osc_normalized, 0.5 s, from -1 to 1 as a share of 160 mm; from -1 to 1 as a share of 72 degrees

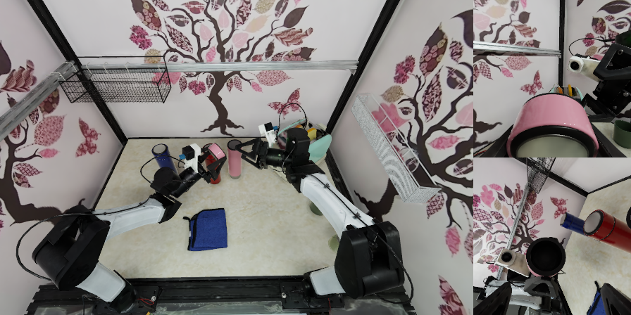R 375 -85 307, 32 94 -13, 36 -25 -90, 91. L 379 2 295, 61 -75 24, -77 -63 0, 63. Camera -58 -56 798, 64 -1 -77, -2 -100 0

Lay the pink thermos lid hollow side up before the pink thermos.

[0.023, 0.099, 0.003, 0.006, 0.035, -0.001, -1.00, 0.000, 0.000, 0.000, 0.000, 0.000, 0.000, 0.51]
